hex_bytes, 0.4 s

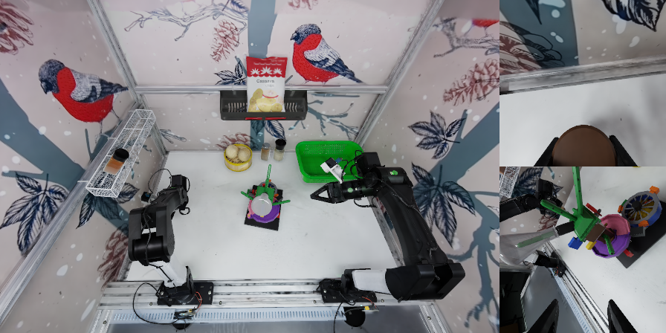R 235 598 374, -82 56 15, 55 68 48, 46. L -399 826 431, -71 70 8, 11 0 99, 43. Camera 901, 0 76 65, 100 -1 0

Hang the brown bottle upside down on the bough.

80080080080080080081F85D8137947FB7FA7FDFFF
